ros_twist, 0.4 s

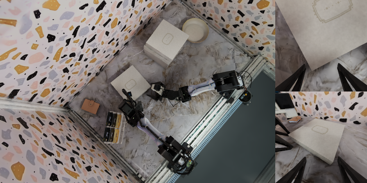R 420 76 48, 88 31 -37, 33 -94 -2, 79. L 454 232 35, 34 -27 -90, -61 -79 1, 80. Camera 367 282 1164, 10 -13 -99, -79 -62 0

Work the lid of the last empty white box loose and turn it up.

right_twist: {linear: {x: -0.001, y: 0.002, z: 0.002}, angular: {x: 0.02, y: 0.01, z: 0.00}}
right_gripper: {position: 0.080}
left_twist: {linear: {x: 0.000, y: 0.000, z: 0.000}, angular: {x: 0.00, y: 0.00, z: 0.00}}
left_gripper: {position: 0.080}
